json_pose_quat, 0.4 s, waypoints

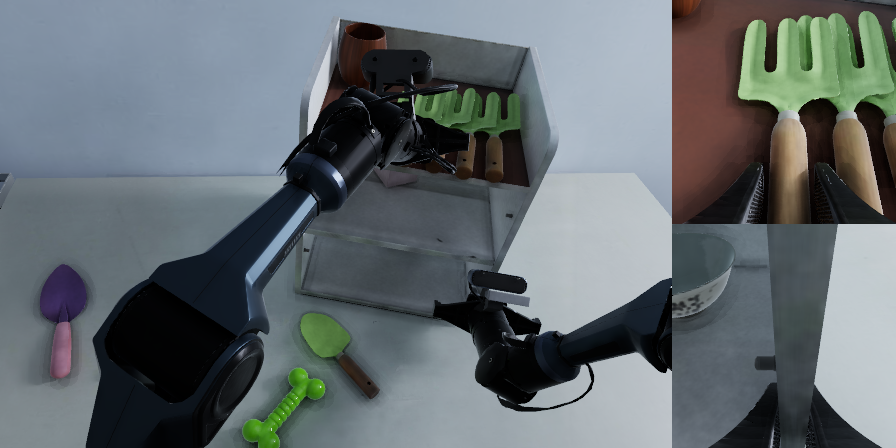R 364 -161 68, 87 -23 -43, -25 -97 1, 11. L 426 2 341, 71 -40 -58, -35 -92 20, 29. Camera -111 182 728, 70 -12 -71, -9 -99 8
{"right": {"position": [0.364, -0.161, 0.068], "rotation": [0.071, 0.840, -0.106, 0.527], "gripper": 0.011}, "left": {"position": [0.426, 0.002, 0.341], "rotation": [0.168, 0.882, -0.119, 0.425], "gripper": 0.029}}

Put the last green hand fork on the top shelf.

{"right": {"rotation": [0.072, 0.840, -0.107, 0.528], "gripper": 0.000}, "left": {"position": [0.360, 0.022, 0.370], "rotation": [0.209, 0.863, -0.139, 0.439], "gripper": 0.034}}
